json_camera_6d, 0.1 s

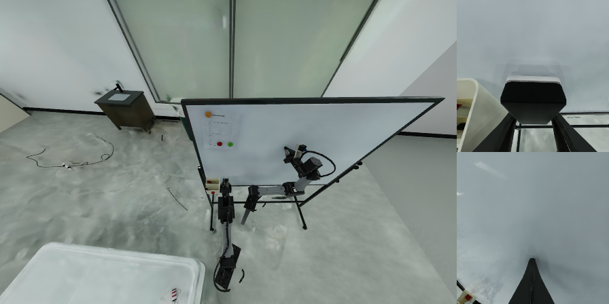R 373 -23 841, -34 -78 53, 93 -18 33, 0. L -26 282 1177, -3 -50 87, 100 2 4, 52. Camera 2046, 0 -64 -77
{"right": {"position": [0.373, -0.023, 0.841], "rotation": [0.162, -0.600, -0.783, 0.928, -0.177, 0.328], "gripper": 0.000}, "left": {"position": [-0.026, 0.282, 1.177], "rotation": [0.040, -0.867, -0.497, 0.999, 0.022, 0.043], "gripper": 0.052}}

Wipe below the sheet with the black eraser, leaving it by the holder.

{"right": {"position": [0.378, -0.028, 0.848], "rotation": [0.180, -0.606, -0.775, 0.928, -0.155, 0.338], "gripper": 0.000}, "left": {"position": [-0.024, 0.276, 1.182], "rotation": [0.030, -0.869, -0.494, 0.999, 0.013, 0.038], "gripper": 0.041}}
